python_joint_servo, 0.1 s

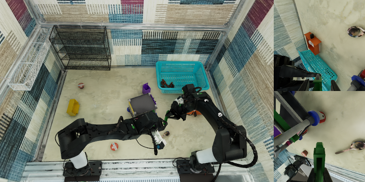R joints 9 80 60 -59 -36 38, 245 -165 141, 3 61 -79, -44 -71 -56, 12. L joints -68 94 58 2 -4 107, 189 -130 151, 36 -74 -57, 5 63 -78, 30. Camera -168 33 982, 57 -3 -82, -2 -100 1
right.servo_j([0.155, 1.405, 1.040, -1.037, -0.635, 0.661])
right.gripper.move(0.012)
left.servo_j([-1.190, 1.649, 1.015, 0.033, -0.062, 1.874])
left.gripper.move(0.030)

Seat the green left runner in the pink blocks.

right.servo_j([0.156, 1.405, 1.040, -1.035, -0.635, 0.662])
right.gripper.move(0.000)
left.servo_j([-1.188, 1.647, 1.017, 0.032, -0.053, 1.880])
left.gripper.move(0.000)
